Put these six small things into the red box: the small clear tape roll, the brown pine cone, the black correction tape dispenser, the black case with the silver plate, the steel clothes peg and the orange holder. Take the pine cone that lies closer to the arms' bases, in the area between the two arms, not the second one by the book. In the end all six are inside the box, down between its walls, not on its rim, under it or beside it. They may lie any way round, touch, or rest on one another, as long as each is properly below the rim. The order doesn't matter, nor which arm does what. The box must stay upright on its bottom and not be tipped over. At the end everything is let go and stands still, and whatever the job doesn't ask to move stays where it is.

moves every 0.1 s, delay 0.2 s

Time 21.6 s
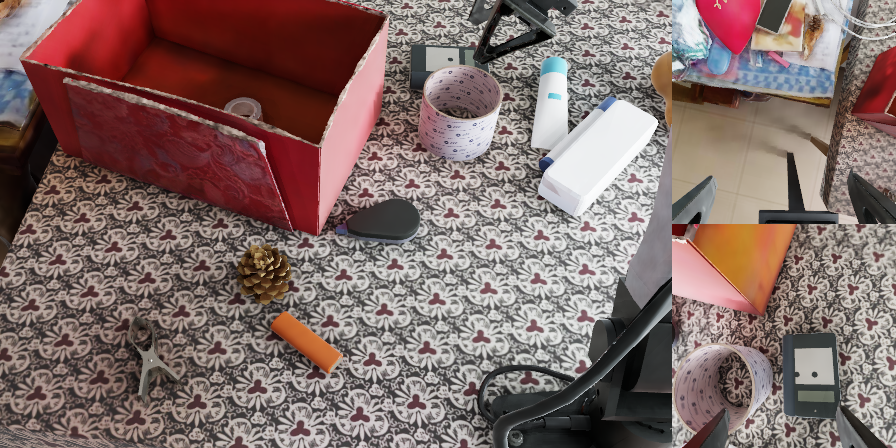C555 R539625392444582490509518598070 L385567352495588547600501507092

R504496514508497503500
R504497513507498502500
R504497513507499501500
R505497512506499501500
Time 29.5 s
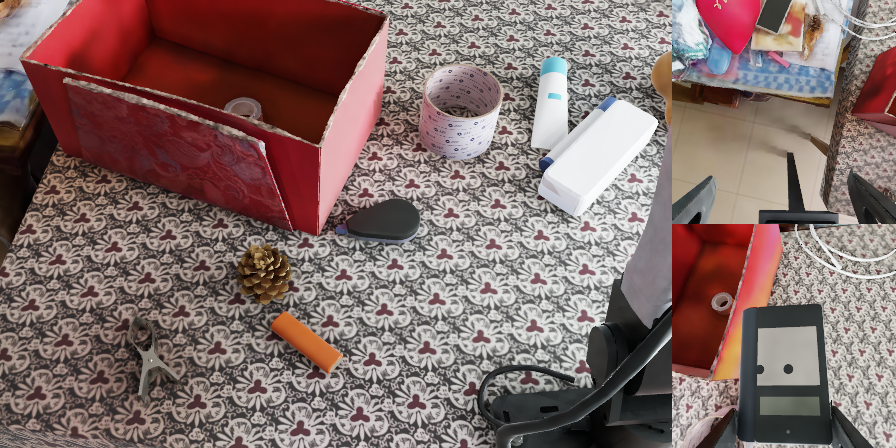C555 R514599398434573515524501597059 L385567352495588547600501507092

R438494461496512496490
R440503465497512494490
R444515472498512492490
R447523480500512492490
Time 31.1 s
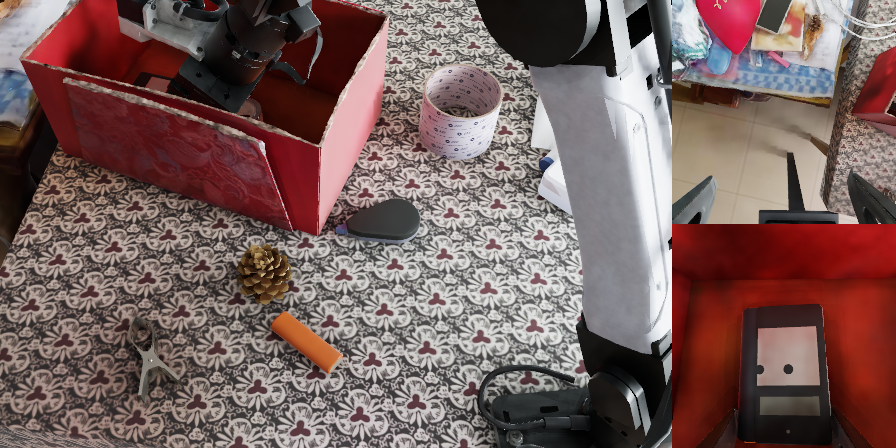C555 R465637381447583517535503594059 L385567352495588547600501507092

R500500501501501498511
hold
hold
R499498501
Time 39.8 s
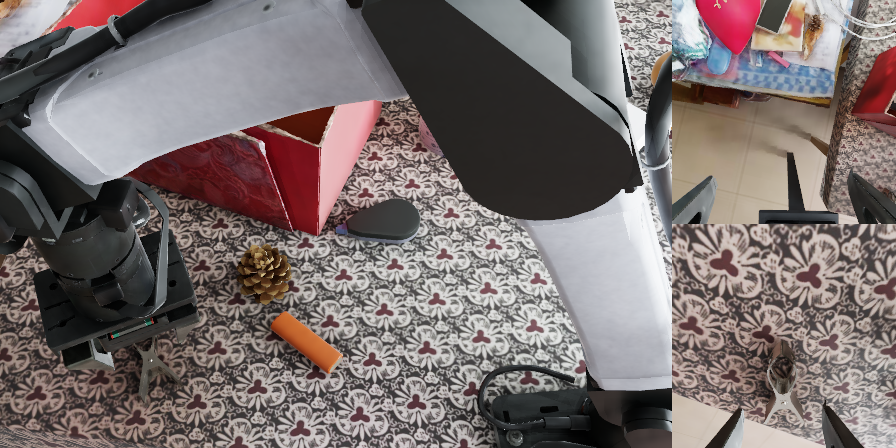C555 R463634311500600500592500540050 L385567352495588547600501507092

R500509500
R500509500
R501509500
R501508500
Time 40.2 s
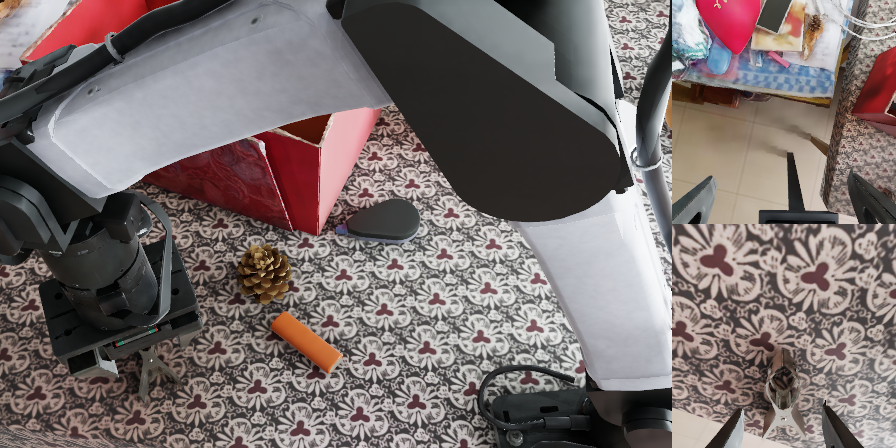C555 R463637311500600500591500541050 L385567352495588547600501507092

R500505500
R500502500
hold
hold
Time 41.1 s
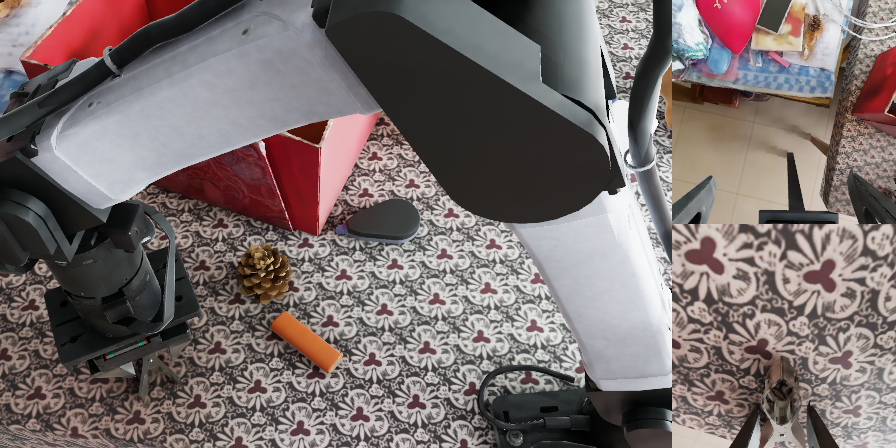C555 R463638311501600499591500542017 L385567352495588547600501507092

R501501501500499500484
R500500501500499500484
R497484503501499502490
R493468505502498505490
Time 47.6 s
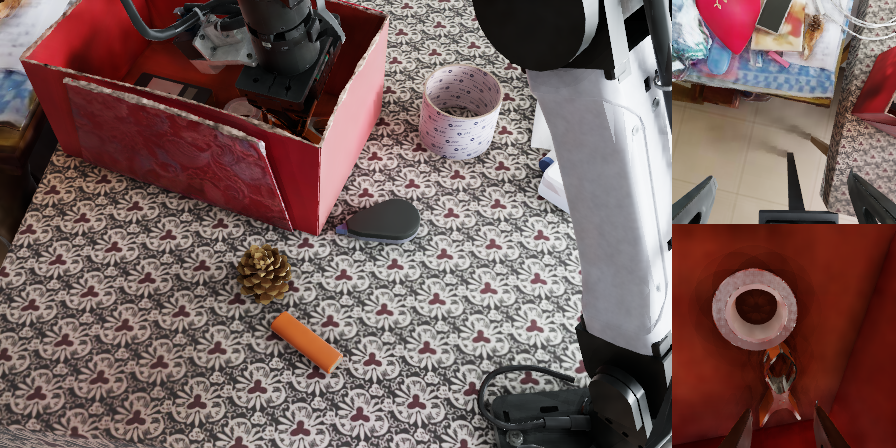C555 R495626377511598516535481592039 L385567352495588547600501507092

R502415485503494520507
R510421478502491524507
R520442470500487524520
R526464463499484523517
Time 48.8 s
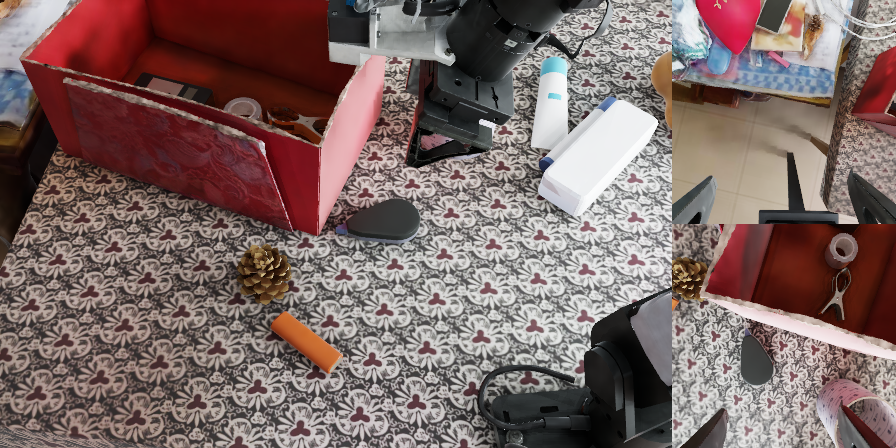C555 R519621351455589507501493600072 L385567352495588547600501507092

R492526486500487511500
R493520489499491509500
R493510492499494507500
R494503494498496506500
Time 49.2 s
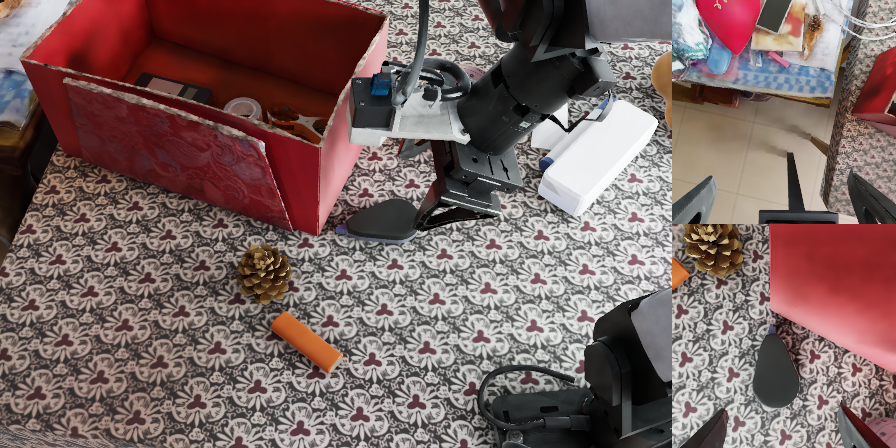C555 R519630348448586502490492599072 L385567352495588547600501507092

R494499496498498505500
R495499497498499505500
R495499497499499505500
R495499497498499504500
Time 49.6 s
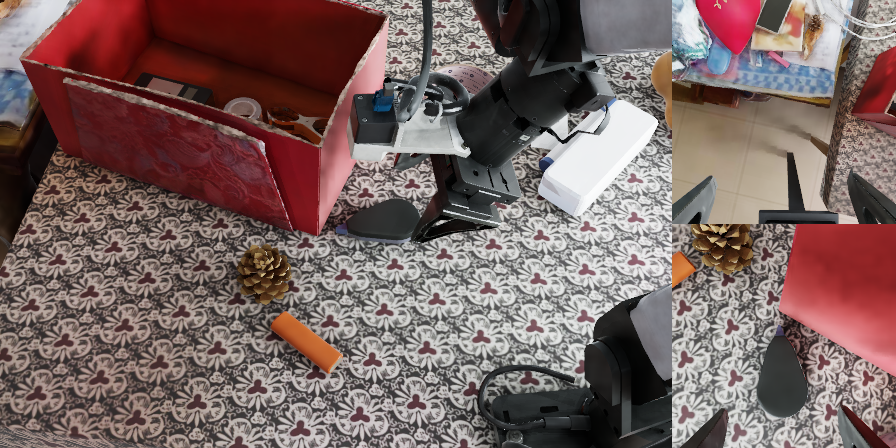C555 R518631348447585501488492599072 L385567352495588547600501507092

R495499497498499504500
R495499497498499504500
R495498497499499504500
R495498497499500504500
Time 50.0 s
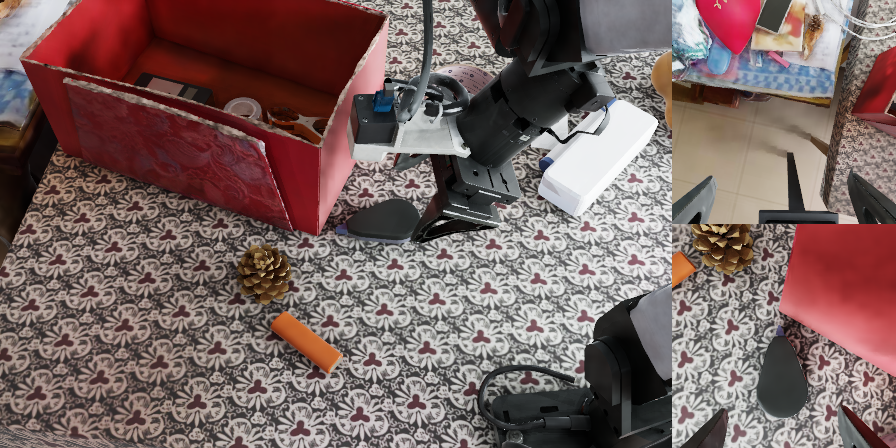C555 R518631348447585500487492599072 L385567352495588547600501507092

R495498497499500504500
R495498497498500504500
R495498497499499504500
R495498497499499504500
R495498497499500504500
R495498497499500504500
R495498497499500504500
R495498497499499504500
R495498497499499504500
R496498497499499504500
R496498497499500504500
R497498498499500503500
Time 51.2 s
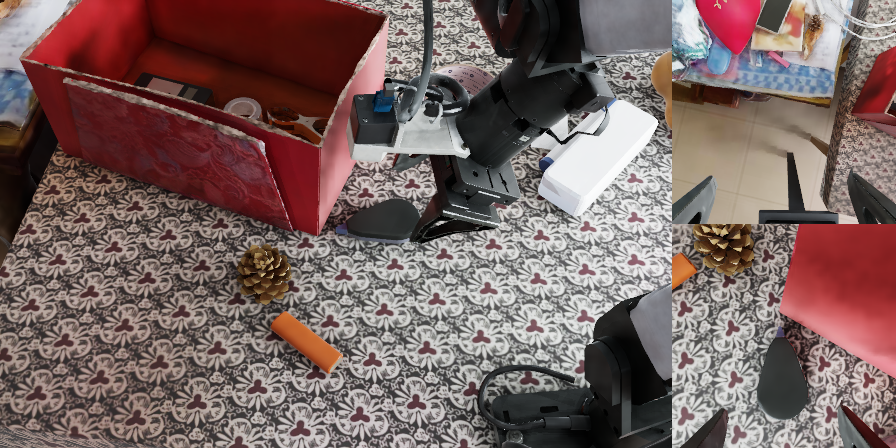C555 R518631348446584500487492599072 L385567352495588547600501507092

R497498498499500503500
R497498499499500503500
R497498499499500503500
R497503500499499503500
R496507501499499503500
R497510501499499503500
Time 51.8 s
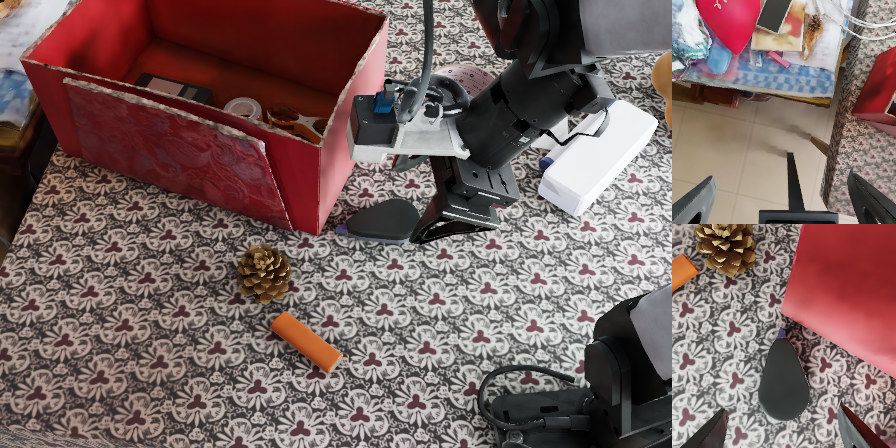C555 R518632348446584500487491599072 L385567352495588547600501507092

R498509499498499502500
R498508498498499502500
R497508498498499503500
R498510497498499503500
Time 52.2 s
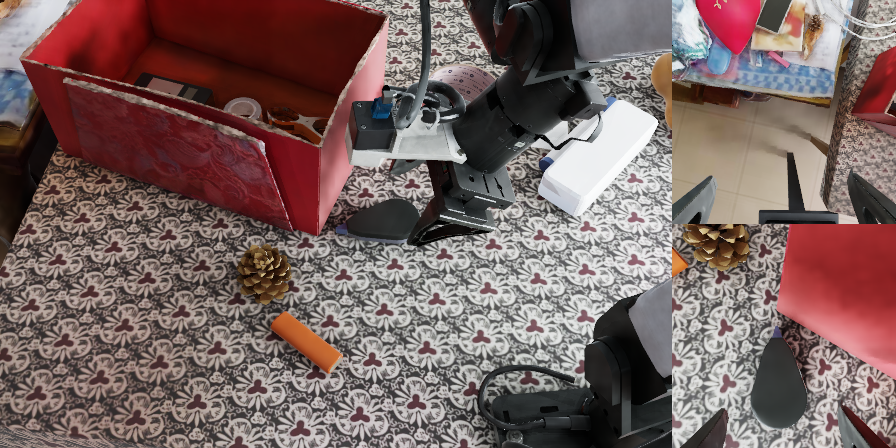C555 R517635349446584500487491599072 L385567352495588547600501507092

R498509496498499503500
R498506496498500502500
R498502497
R497501498
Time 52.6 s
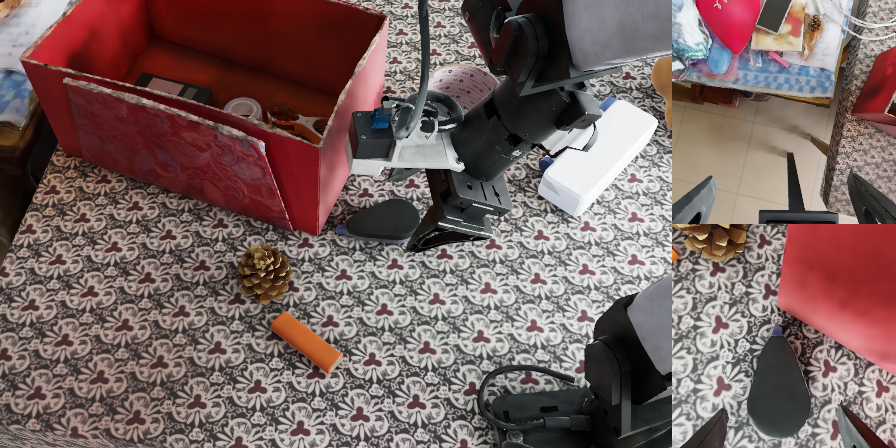C555 R518637349446584500486492599072 L385567352495588547600501507092

R497501498
R498501498
R498501497
R498501497
R498501497
R498501498
R498501498
R498500498
R498500498
R498500498
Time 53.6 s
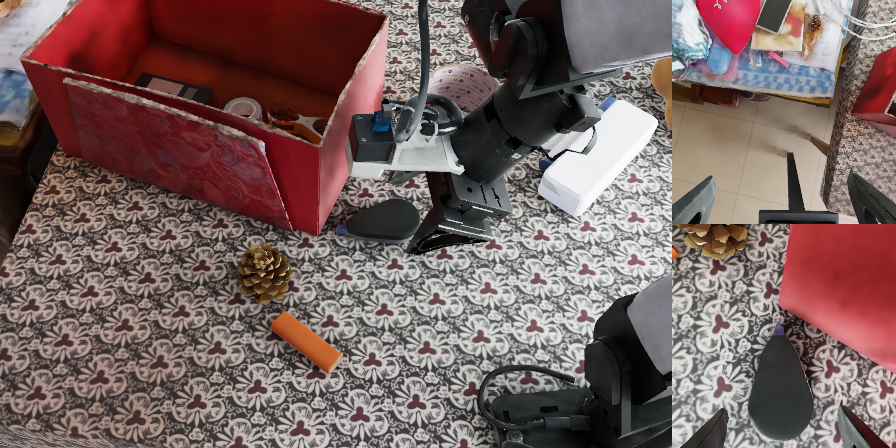C555 R518638348446584499486492599072 L385567352495588547600501507092

R498500498
R497500499
R497499499
R498500499
R498500499
R498500499
R499500499
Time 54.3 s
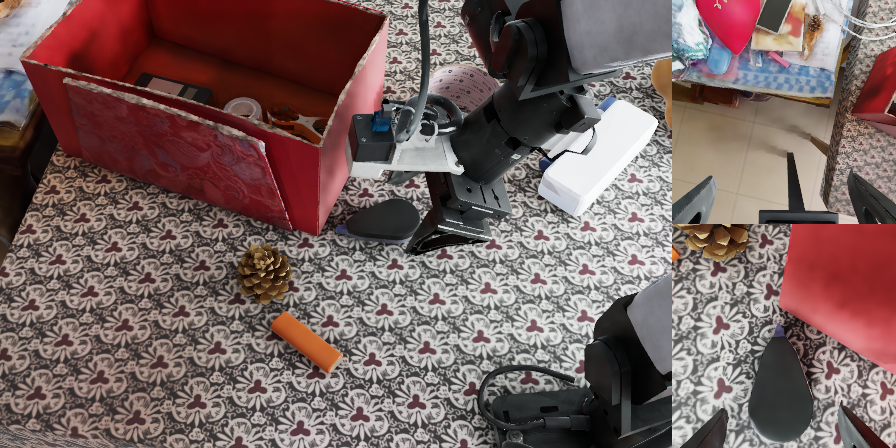C555 R517638348445583499486492599072 L385567352495588547600501507092

hold
R499500499
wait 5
R500500499500500501460
R500500500500500500460
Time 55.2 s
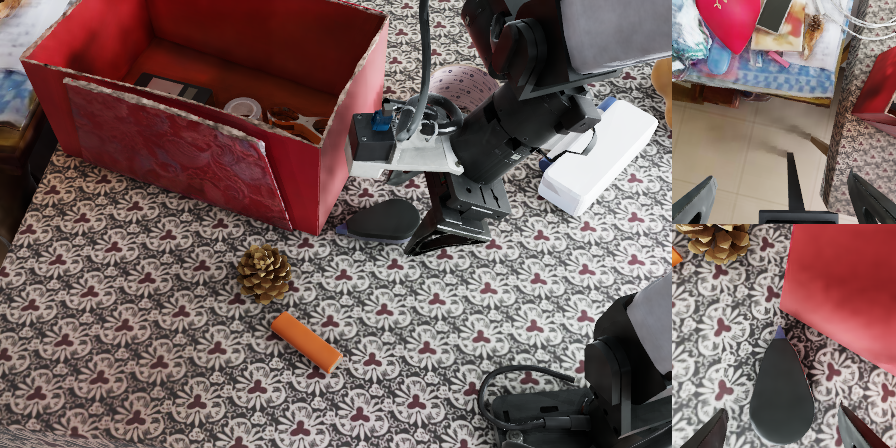C555 R517638348444583498486493599062 L385567352495588547600501507092

R500500500500500500460
R499499500500500500460
R499499500500500500460
R499499500500500500460
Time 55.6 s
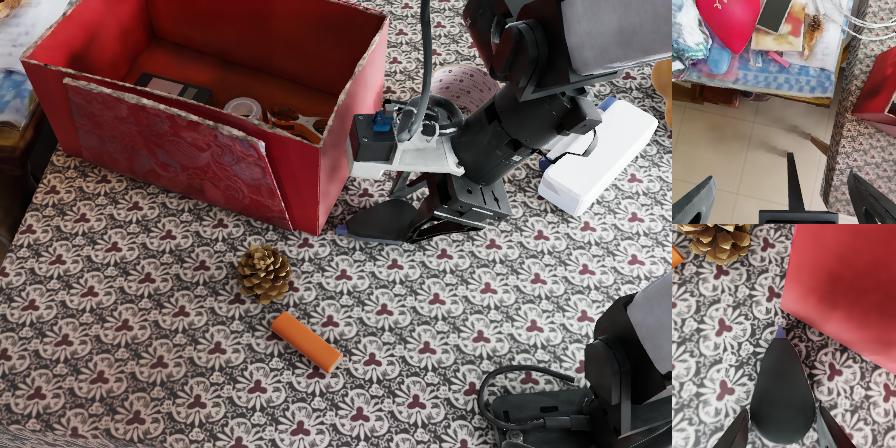C555 R517638348444583498486493599044 L385567352495588547600501507092

R499485506503500501490
R499471511505500502490
R501451512506500504490
R502435515508500506490
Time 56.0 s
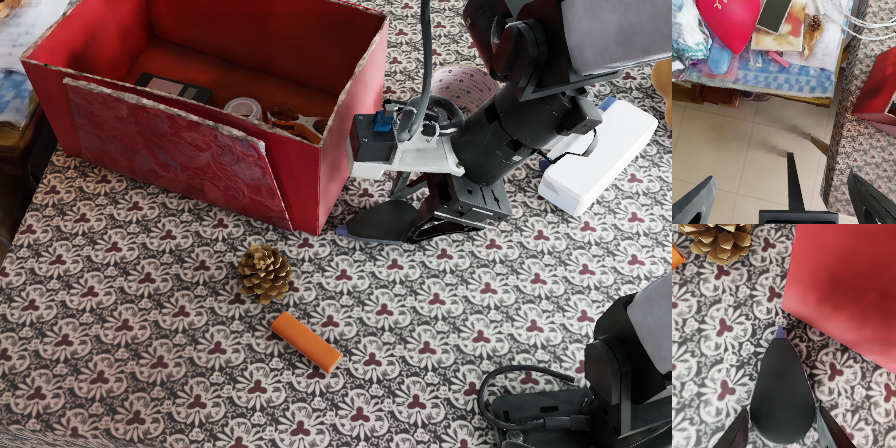C555 R518637346445583496487496599044 L385567352495588547600501507092

R504423513509500507490
R505418511509500508490
R500419515509501508490
R494423517508502509490
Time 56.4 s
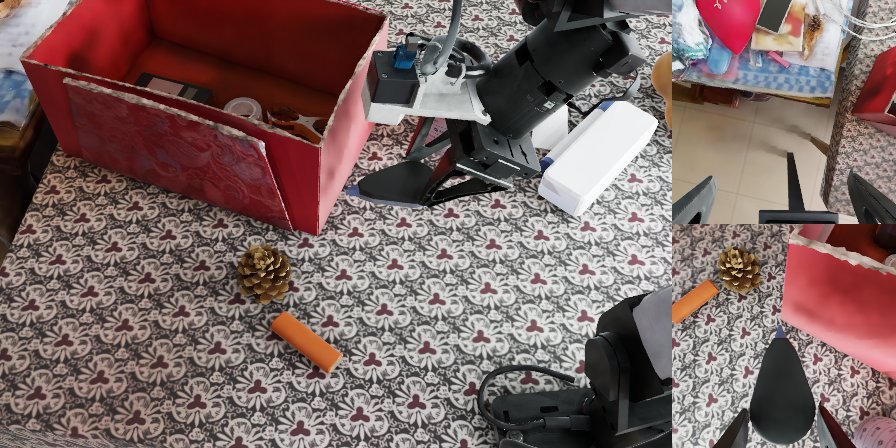C555 R520617347441581497490497599044 L385567352495588547600501507092

R478438521505504507490
R464451523503506506490
R449471528498510502490
R441485534495515500490
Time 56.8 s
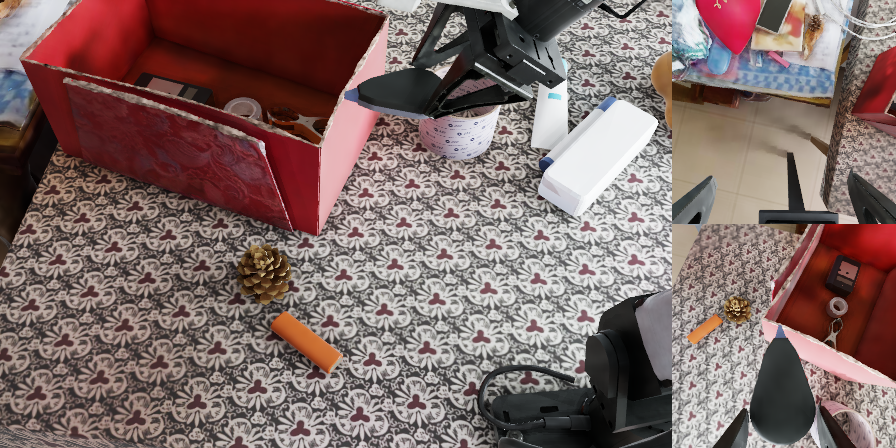C555 R513596355435576504493489599044 L385567352495588547600501507092

R441503537493519497490
R444515538492522494490
R447526537494523493490
R449530538496523493490
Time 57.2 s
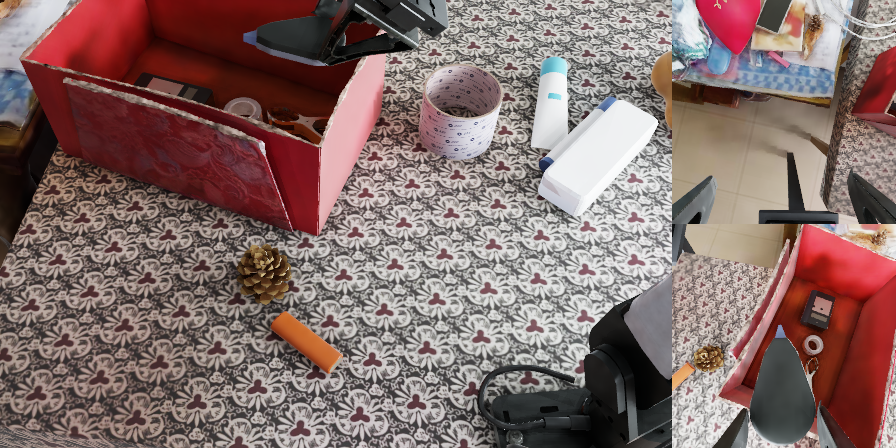C555 R495598364436576507502493600044 L385567352495588547600501507092

R453534537498523493490
R454536538499522494490
R458538535501520494490
R462538532501518495490
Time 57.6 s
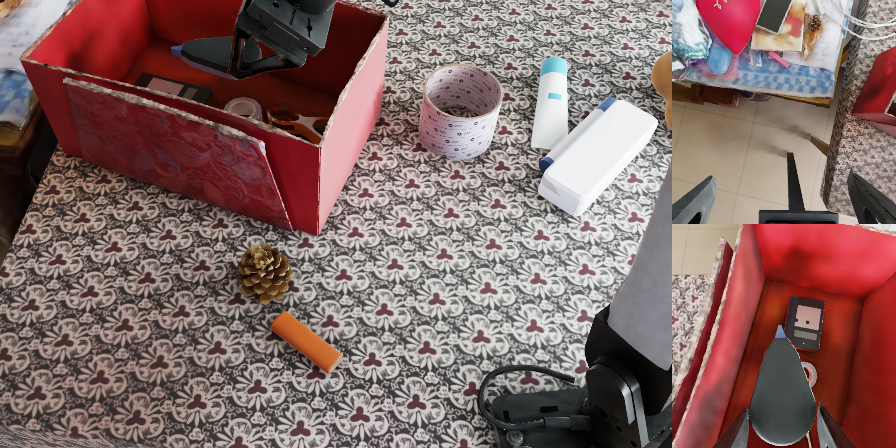C555 R476615375443581514522498598044 L385567352495588547600501507092

R471534526502515496490
R478530522503512497490
R486521515504509498490
R490514511504507498490
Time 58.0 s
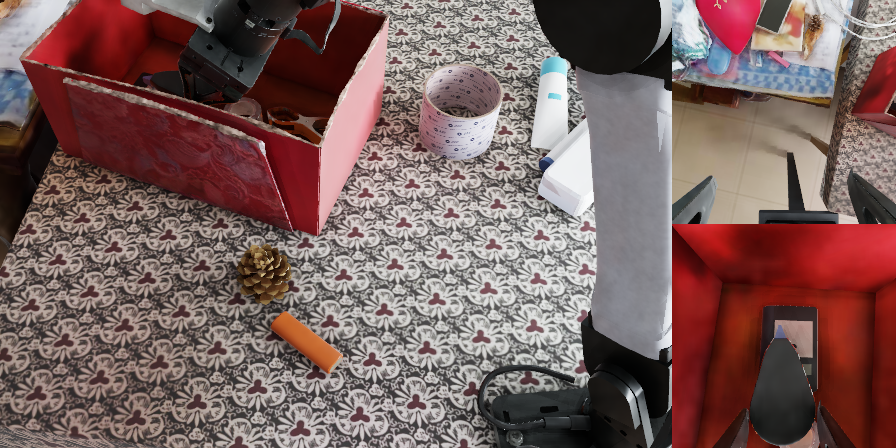C555 R468629380449584519532499595044 L385567352495588547600501507092

R494506507503505498490
R497505504502503498490
R498505503502503497516
R498505503502502497516
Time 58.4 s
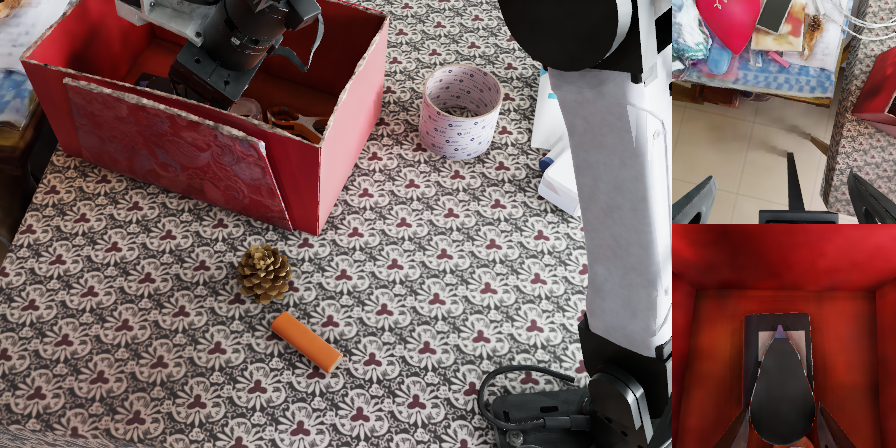C555 R466631382449583522536497593044 L385567352495588547600501507092

R498505502502502497514
R497502502502502498500
R497500502503502498500
R497500502503501498500
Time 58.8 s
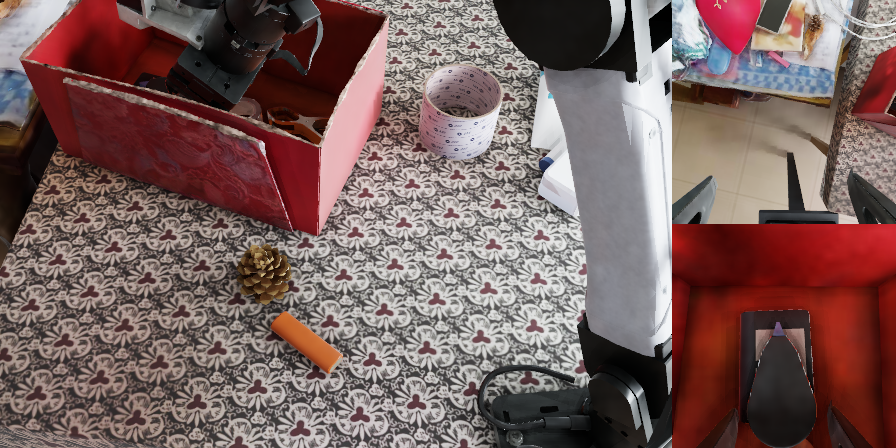C555 R466633382449583522537498593058 L385567352495588547600501507092

R499498504503502498500
R501496505502502498500
R500496505502502498500
R500496505503502498500
R498495506503502499500
R499495506503502499500
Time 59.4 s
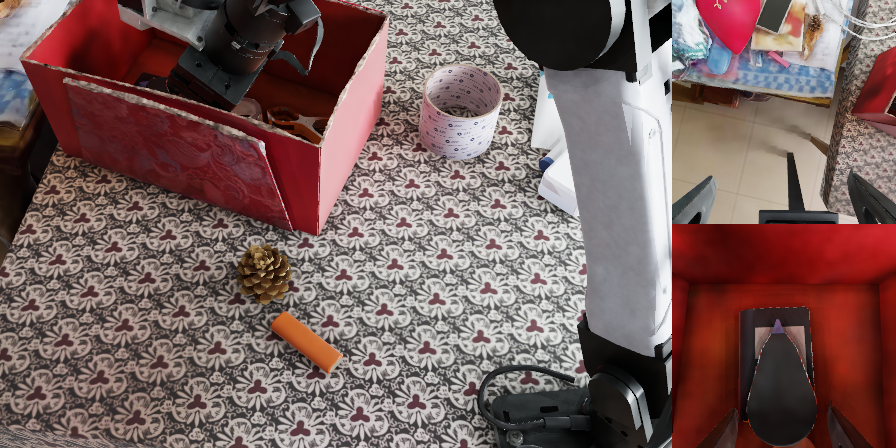C555 R467633382450584522537498593058 L385567352495588547600501507092

R499495506503502499500
R499495506503502499500
R499495506503502499500
R498495506503502499500
R498495506503502499500
R498495505
R497495504
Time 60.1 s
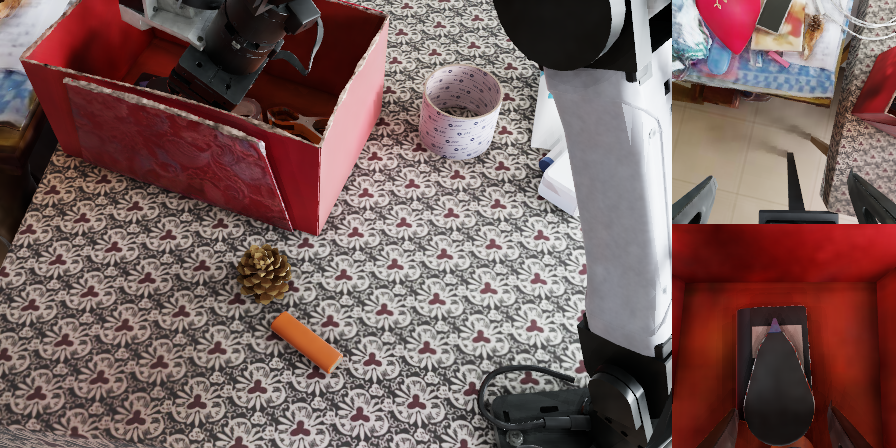C555 R467633383451584523538497592058 L385567352495588547600501507092

R497495504
R497495504
R497495503
R497495503
R497495503
R497495503
R497494503
R496495503
R496495503
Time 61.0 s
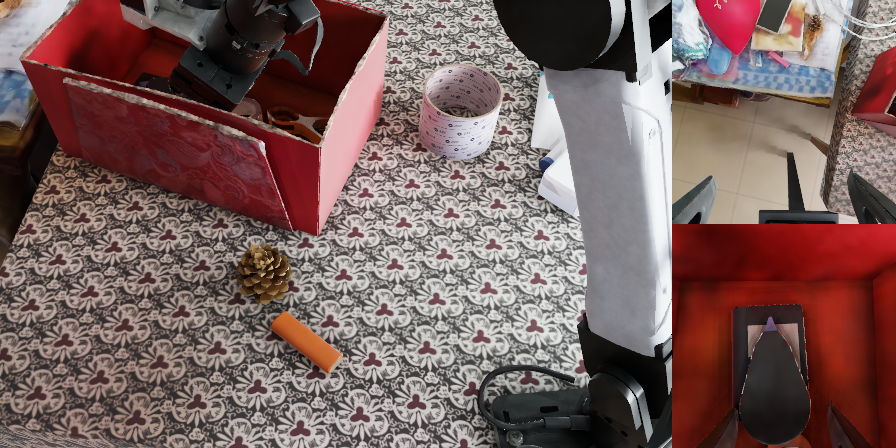C555 R467633383452584524539496592058 L385567352495588547600501507092

R496495502
R497496501
R497496501
R497496501
R497497501
R494479504502500502500
R492462506503500503500
R498445502502501503500
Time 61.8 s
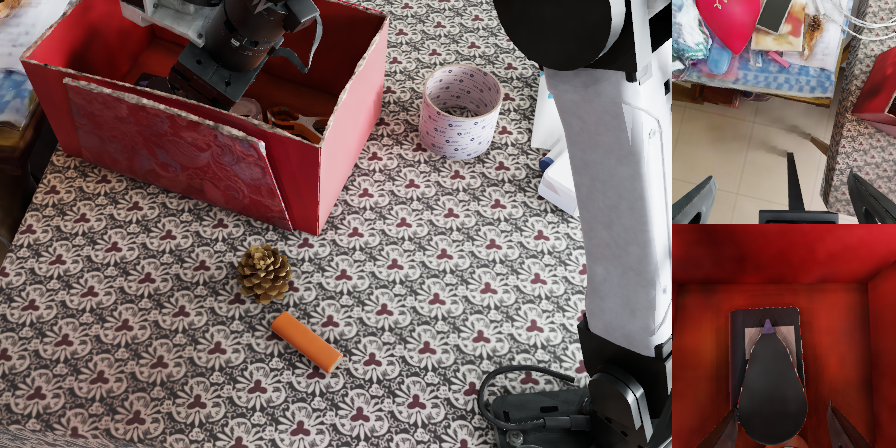C555 R467631384452584524539496592058 L385567352495588547600501507092

R506435495500502502500
R515424484499503501500
R520417479499505502500
R524424467497507500500
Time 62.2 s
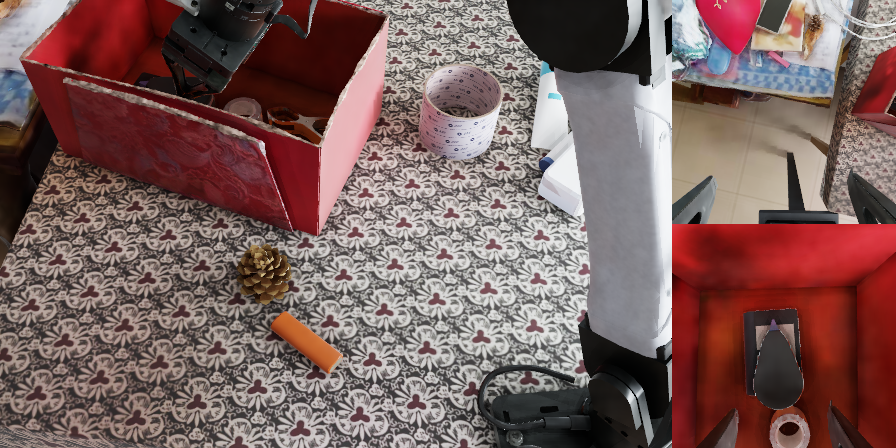C555 R470619381456588520540499592058 L385567352495588547600501507092

R525435458495508497500
R523454446494509494494
R520467439494509493494
R520482433493510492494
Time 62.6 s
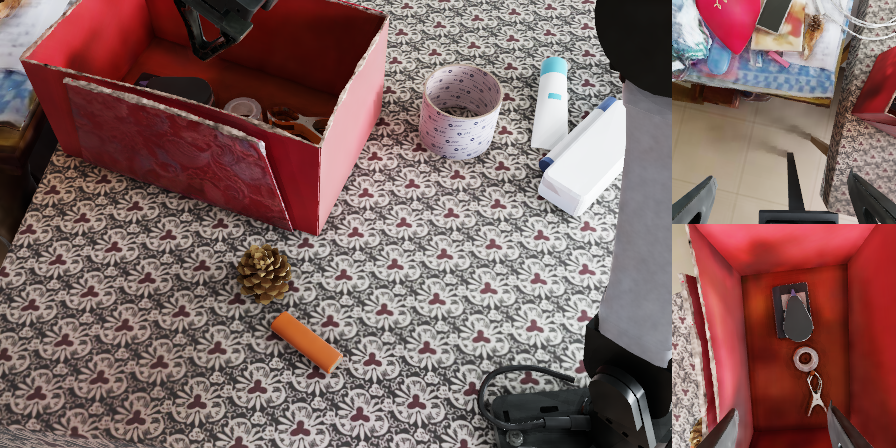C555 R480599363466593513547505588055 L385567352495588547600501507092

R522495431492512490500
R525516431490512488500
R525531434490512487500
R526545442490512488500
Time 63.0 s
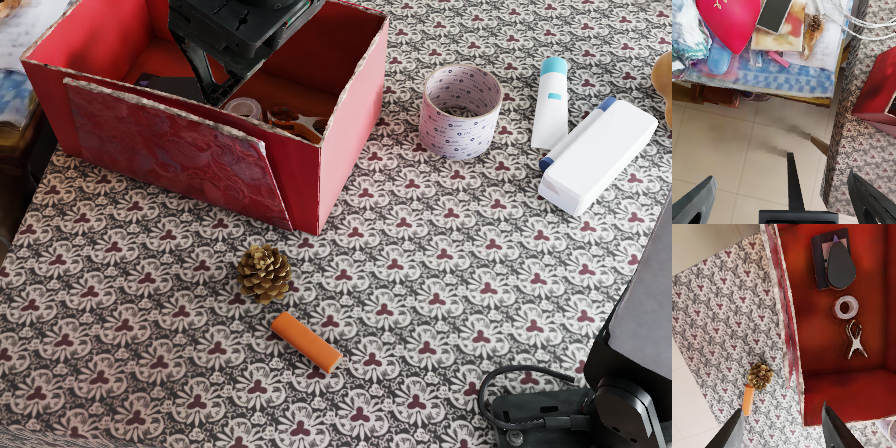C555 R484596342475597507552508585051 L385567352495588547600501507092

R525551448490511489500
R521554458491510492500
R519555464492508493500
R517548471493506495500
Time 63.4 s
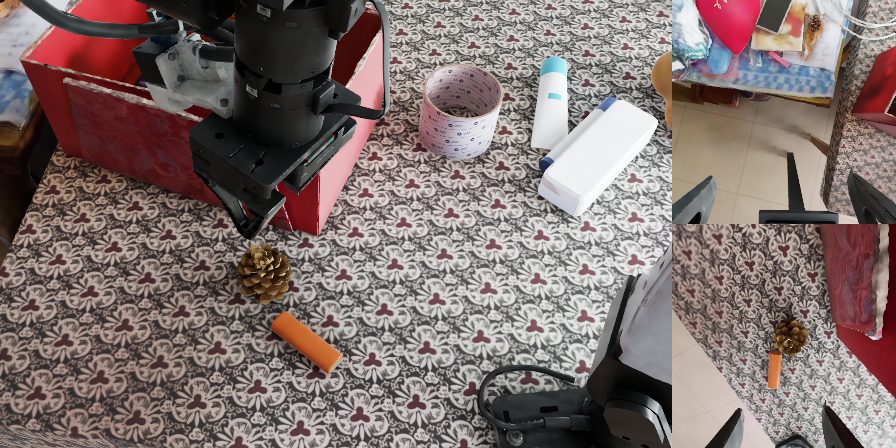C555 R491613325488599498560509580051 L385567352495588547600501507092

R514542476494505496500
R510531482495503498500
R509525486495502498500
R507516489496501498500
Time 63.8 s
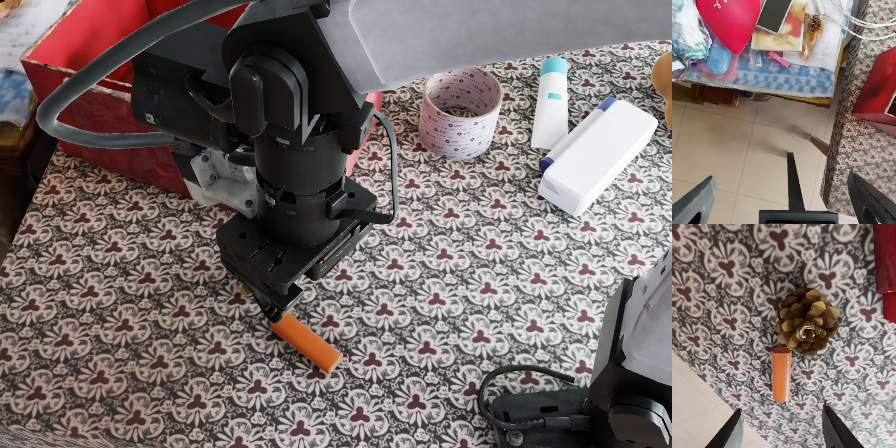C555 R494627318492600495564509576051 L385567352495588547600501507092

R506511491496500498500
R506508492497500498500
R506507492497499498500
R506507493497499498500
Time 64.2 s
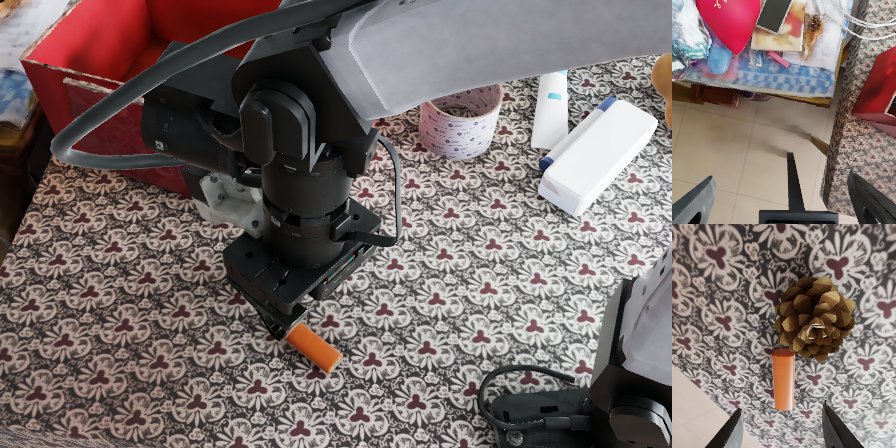C555 R495629318492600494566510575051 L385567352495588547600501507092

R506507493497499498500
R506507493497499498500
R506507493497499498500
R506507493497499498500
R506507493497499498500
R504506494
R502504496
R501502498
